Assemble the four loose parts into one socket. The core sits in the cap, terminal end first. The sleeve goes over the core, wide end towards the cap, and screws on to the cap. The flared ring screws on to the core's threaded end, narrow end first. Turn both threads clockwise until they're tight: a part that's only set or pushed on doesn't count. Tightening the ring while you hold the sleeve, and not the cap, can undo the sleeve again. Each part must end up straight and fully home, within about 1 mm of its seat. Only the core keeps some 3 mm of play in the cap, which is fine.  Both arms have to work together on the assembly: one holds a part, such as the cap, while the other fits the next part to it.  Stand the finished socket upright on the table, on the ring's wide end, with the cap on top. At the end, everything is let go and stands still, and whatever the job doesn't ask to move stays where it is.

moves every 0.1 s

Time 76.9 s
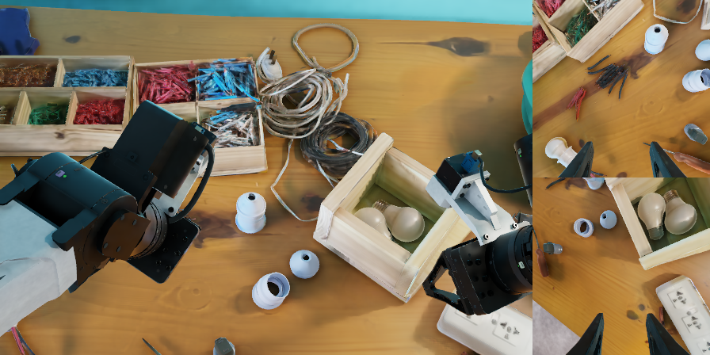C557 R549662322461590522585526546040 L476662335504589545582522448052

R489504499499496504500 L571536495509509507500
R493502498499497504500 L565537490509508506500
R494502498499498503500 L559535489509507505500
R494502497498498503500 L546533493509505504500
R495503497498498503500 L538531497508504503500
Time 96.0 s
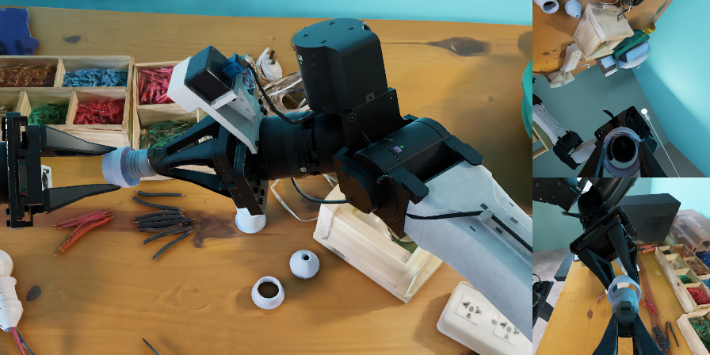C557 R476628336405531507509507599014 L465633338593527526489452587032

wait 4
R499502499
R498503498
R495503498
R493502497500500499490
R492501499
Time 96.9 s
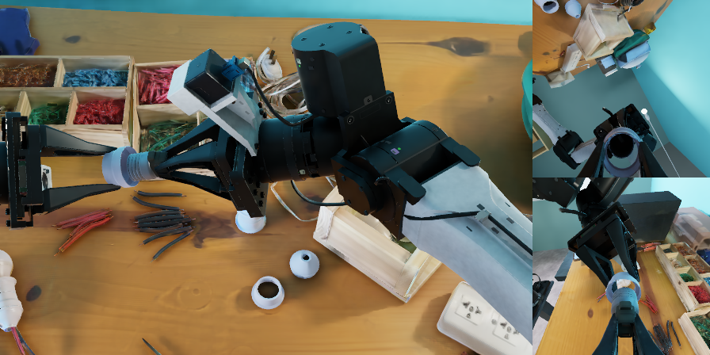C557 R476629336405531506509508599014 L465633338593527526489452587032

R492501499
R493498499
R495497499
R495497499
R496496500
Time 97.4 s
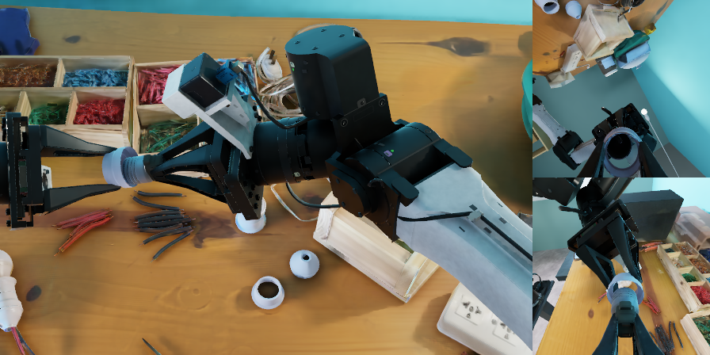C557 R475630336405531506508508599014 L465634338593527526489452587032

R496496500
R497496501
R499496501
R500498500
R501500500
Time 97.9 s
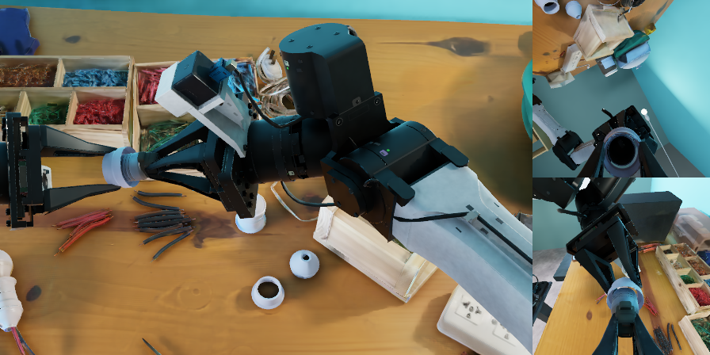C557 R474629336405531507509507599014 L465634338593527526489452587032

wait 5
R499499500
R498500500
R495500500
R492501500
R490501501
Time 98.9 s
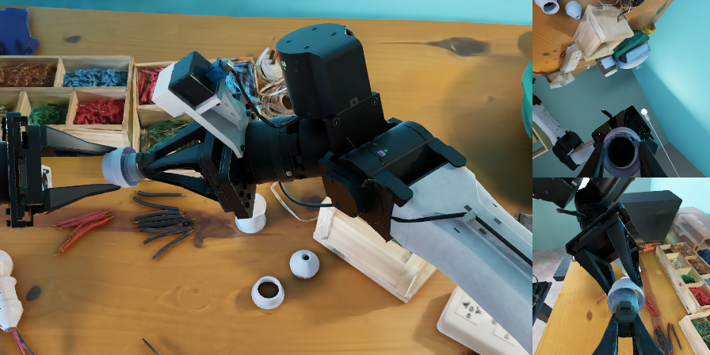C557 R473629336405532507510507599014 L465634338593527526489452587032

R489503501
R489503501
R491502501
R494501501
R496501501
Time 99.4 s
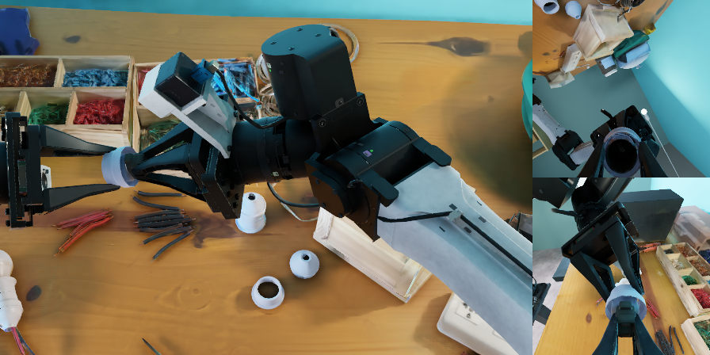C557 R471630336406532507510507599014 L465634338593527526489452587032

R497501501
R497501501
R497500501
R497500501
R498500501
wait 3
R498500500
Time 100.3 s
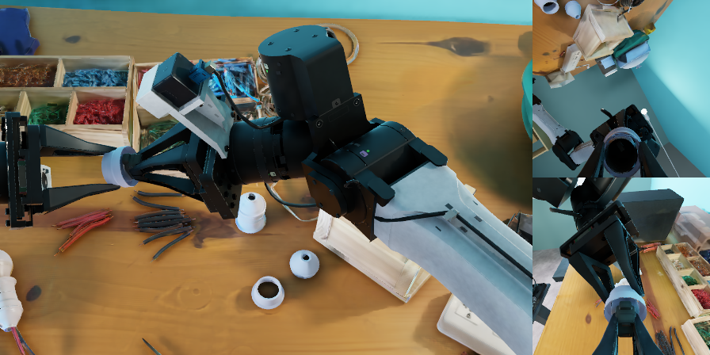C557 R470631337406532507510507599014 L465634338593527526489452587032

R496500500
R495501500
R495501501
R497500501500500500514
R499500501500500500510
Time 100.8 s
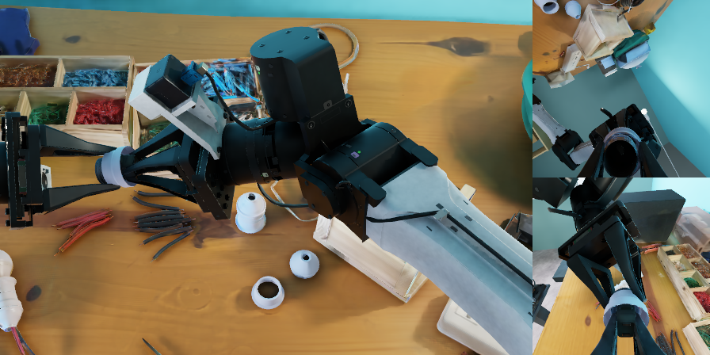C557 R468631337405532506509507599019 L465634338593527526489452587032

R500499501500500500507
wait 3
R503500500
R506499500
R512497499
R518495498
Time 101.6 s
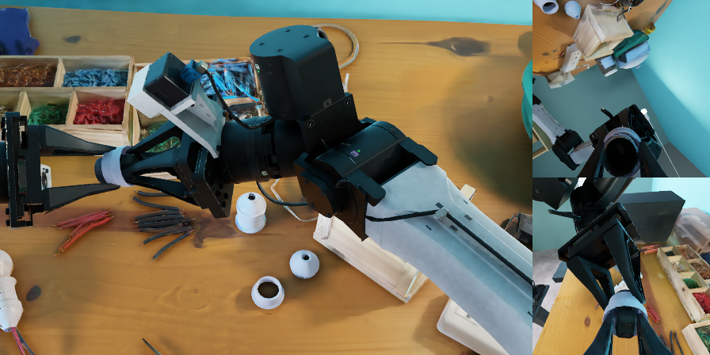C557 R468631337405531506509507599023 L465634339593527526489452587032

R527494498500500499500
R535494498502500497500
R541501503506501491500
R540507505510500487500
R539524507515497478500
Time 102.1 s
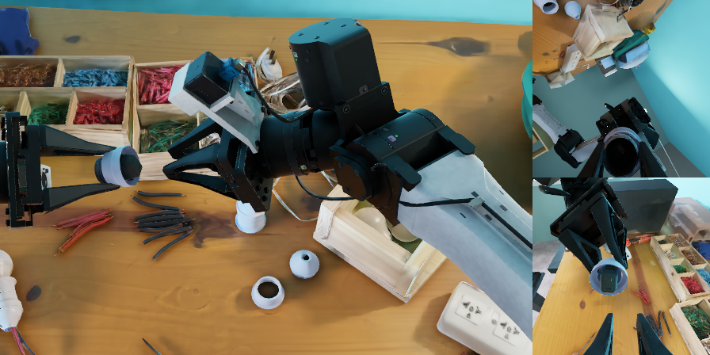C557 R479634340408539509511503599023 L465634339593527527489452587032

R538537512519495470500
R542557515523489459533
R547583516522485448533
R559597507519477440517
R569597498516470435500
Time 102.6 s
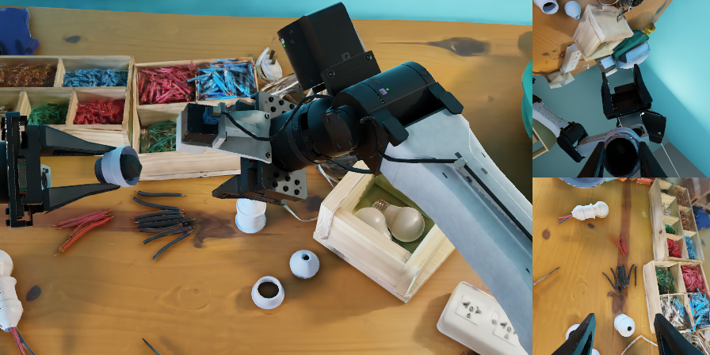C557 R490653348435575515490473596055 L465634339593527527489452587032

R574583489512464438500
R574569483508461442500
R567559481503462450500
R557552481500463457500
R542546484498468467500
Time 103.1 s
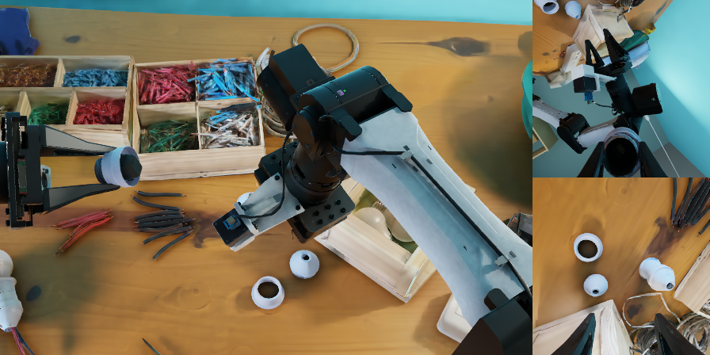C557 R510677347483598509440483578055 L465634338593527526489452587032

R532542486497473474500
R525538487496480481500
R518534490496484486500
R514526492497488490500
R510519493497491492500
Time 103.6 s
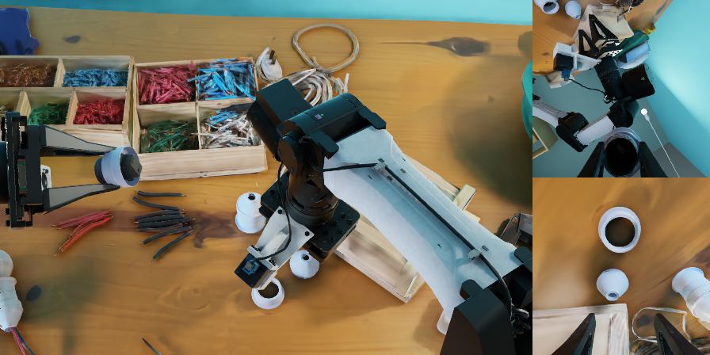C557 R516688346498600507424494565055 L465634338593527526489452587032

R510514491496494493500
R509510490496496494500
R510509489495497495500
R510509488495497495500
R510509487494497495500
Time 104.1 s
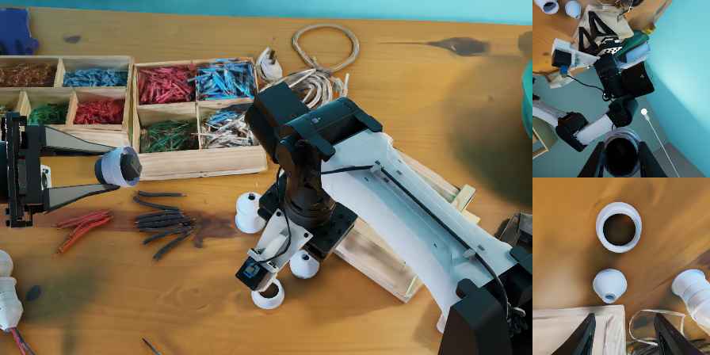C557 R516690346499600508422494563055 L465634338593527526489452587032

R510508487494497495500
R509505489495498495500
R508504491496499496500
R506503493497499497500
R503503495
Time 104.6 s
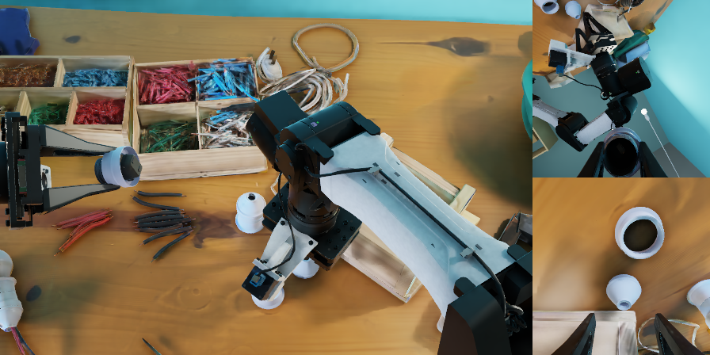C557 R518691344503600504421500561055 L465634338593527526489452587032

R501501498
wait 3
R499501500
R499503501
R498508501
R497512502
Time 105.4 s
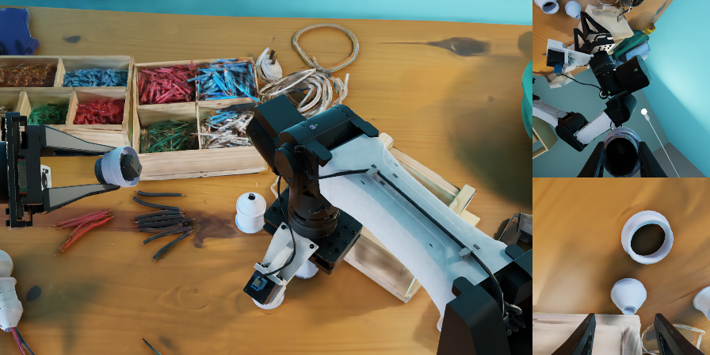C557 R518693342504600502420502561055 L465634338593527526489452587032

R497515503
R496515504
R496514505
R496513506
R496510507
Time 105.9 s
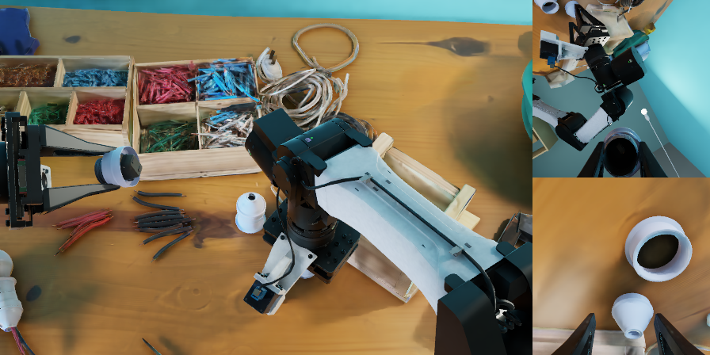C557 R518698342505600501420503560055 L465634338593527526489452587032

R496508507
R497506506
R497504505
R498503504
R498502505
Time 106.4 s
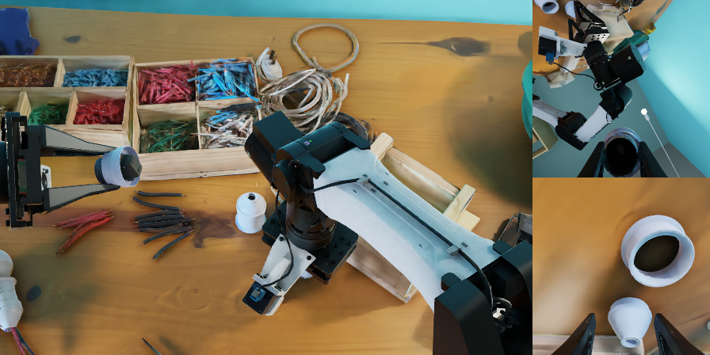C557 R518699342504600502420502560055 L465634338593527526489452587032

R498502504
R498502504
R498502503
R499502502
hold
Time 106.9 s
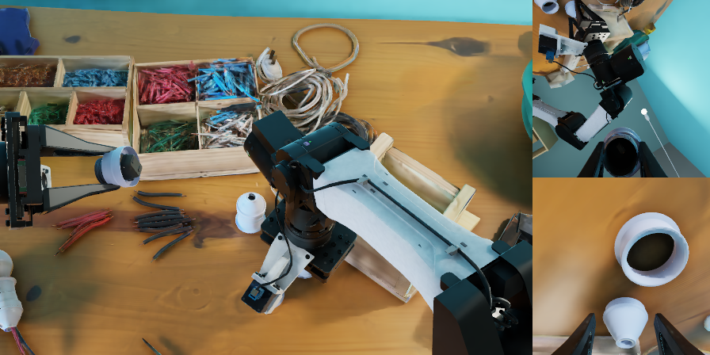C557 R518699343503600503420501560055 L465634338593527526489452587032

hold
hold
hold
hold
R501499500499501500473
R501499500500501500473
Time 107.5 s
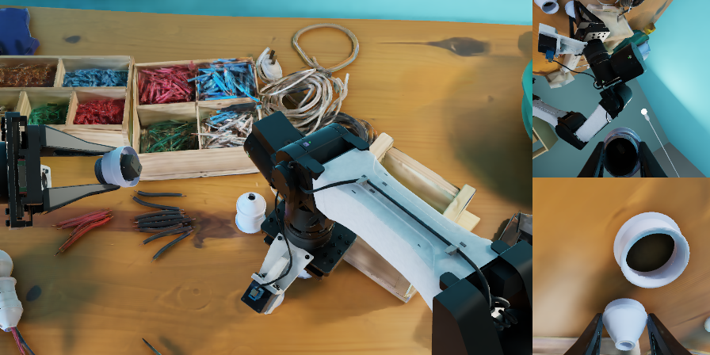C557 R518700343503600503420501560040 L465634338593527526489452587032

R500499500500501500485
R500499500500500500491
R500499500500500500491
R500499500500500500491
R500497500
R500496500
R500491500
R500487500
R498480501500500502490
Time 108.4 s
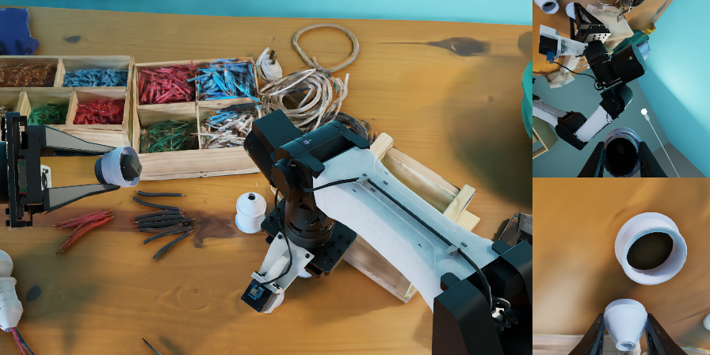C557 R518698343503600503420501561038 L465634338593527526489452587032

R495475501501500503490
R486466502503499510490
R478459502504497516490
R466445504508495526490
R454427507513492536490
